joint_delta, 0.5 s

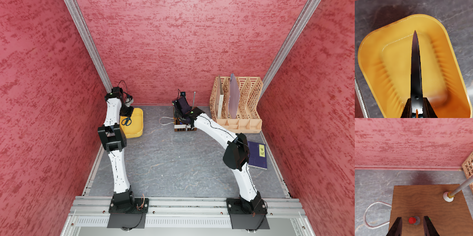R joints 42 128 123 -37 30 25, 499 32 226, 82 6 -58, 7 -100 -1, 27. L joints 12 141 141 -74 7 21, 530 395 121, 30 -7 -95, -18 -98 1, 15. Camera -119 63 891, 63 -1 -77, 0 -100 1

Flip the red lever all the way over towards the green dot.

R499533522482498509499 L500500500500500500485
